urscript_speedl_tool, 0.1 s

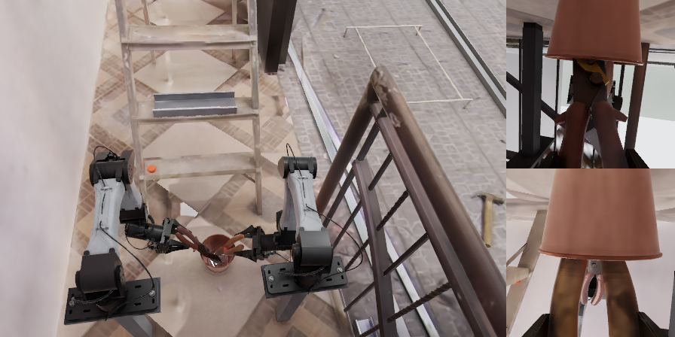R 31 1160 481, -94 33 4, -3 4 -100, 62. L -140 1134 484, 95 30 -5, 2 11 99, 51. Camera 1310, 6 82 57, 100 -7 0

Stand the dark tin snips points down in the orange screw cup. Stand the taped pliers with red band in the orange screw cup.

speedl(in_tool([0.000, 0.000, 0.000, 0.00, 0.00, 0.00]), a=5) # right
rq_move(196) # right
speedl(in_tool([-0.001, -0.004, -0.001, 0.00, 0.00, 0.00]), a=5) # left
rq_move(227) # left
